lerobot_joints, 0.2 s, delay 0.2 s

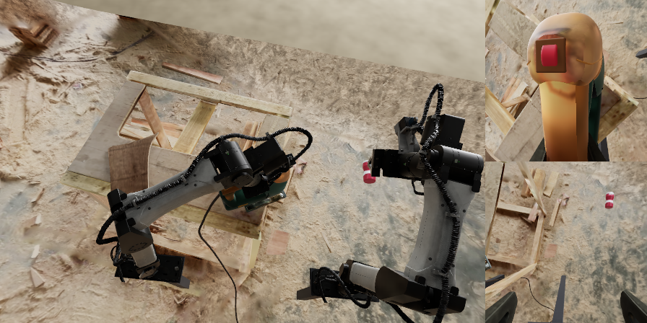R joints -12 77 99 -84 -6 -11, 274 -351 999, 47 1 -88, 1 -100 -1, 94. L joints -59 101 110 -78 -14 8, 229 -3 948, 38 -18 -90, -85 -44 -27, 29. Camera -102 14 1655, 47 3 -88, 9 -100 1
{"right_j1.pos": -12.0, "right_j2.pos": 76.9, "right_j3.pos": 98.5, "right_j4.pos": -84.4, "right_j5.pos": -6.3, "right_j6.pos": -11.3, "right_grip.pos": 100, "left_j1.pos": -59.4, "left_j2.pos": 100.5, "left_j3.pos": 109.9, "left_j4.pos": -78.2, "left_j5.pos": -13.8, "left_j6.pos": 8.5, "left_grip.pos": 30}

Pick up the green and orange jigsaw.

{"right_j1.pos": -12.0, "right_j2.pos": 76.9, "right_j3.pos": 98.5, "right_j4.pos": -84.4, "right_j5.pos": -6.3, "right_j6.pos": -11.3, "right_grip.pos": 100, "left_j1.pos": -59.6, "left_j2.pos": 99.6, "left_j3.pos": 110.3, "left_j4.pos": -78.4, "left_j5.pos": -10.8, "left_j6.pos": 8.5, "left_grip.pos": 0}
